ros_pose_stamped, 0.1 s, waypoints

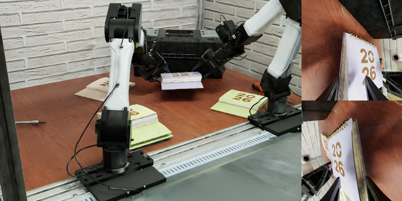R 318 -229 88, 58 46 -67, -54 -40 -74, 46. L 394 -111 81, 15 -77 -62, -25 -64 73, 46. Camera -753 683 563, 77 -50 -39, -54 -84 1
right_pose: {position: {x: 0.3179, y: -0.2290, z: 0.0879}, orientation: {x: -0.818, y: 0.406, z: -0.174, w: 0.369}}
right_gripper: {position: 0.0458}
left_pose: {position: {x: 0.3943, y: -0.1112, z: 0.0809}, orientation: {x: 0.896, y: -0.082, z: 0.120, w: 0.419}}
left_gripper: {position: 0.0460}

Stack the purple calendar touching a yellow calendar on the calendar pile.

right_pose: {position: {x: 0.3082, y: -0.1596, z: 0.1487}, orientation: {x: -0.811, y: 0.369, z: -0.188, w: 0.413}}
right_gripper: {position: 0.0447}
left_pose: {position: {x: 0.3388, y: -0.0717, z: 0.1416}, orientation: {x: 0.872, y: -0.093, z: 0.121, w: 0.466}}
left_gripper: {position: 0.0453}
